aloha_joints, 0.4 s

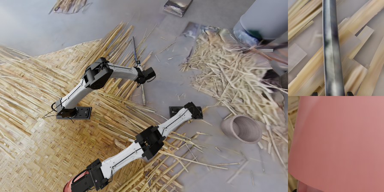R joints 122 168 152 -46 -2 -5, -345 181 48, -28 38 -88, 80 60 0, 79. L joints -63 152 109 -31 -43 -67, 343 -52 28, 70 13 -70, 17 -98 -1, 32. Camera -128 -91 746, 36 0 -93, 0 -100 0
[-1.094, 2.654, 1.897, -0.540, -0.744, -1.168, 0.34, 2.126, 2.934, 2.650, -0.795, -0.032, -0.088, 0.84]

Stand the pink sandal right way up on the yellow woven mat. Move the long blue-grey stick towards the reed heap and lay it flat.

[-1.094, 2.654, 1.897, -0.545, -0.746, -1.169, 0.00, 2.126, 2.928, 2.646, -0.792, -0.051, -0.090, 0.53]
